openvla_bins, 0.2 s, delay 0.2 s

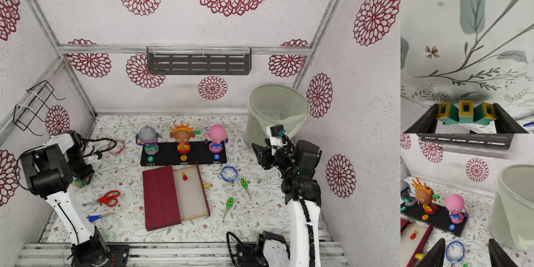R 219 37 722, -37 -47 80, 92 -30 25, 52. L -550 212 943, -13 80 59, 87 38 -33, 65. Camera 887, 1 -64 -77

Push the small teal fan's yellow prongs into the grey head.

128 128 128 128 128 128 139 144 113 105 155 127 119 146
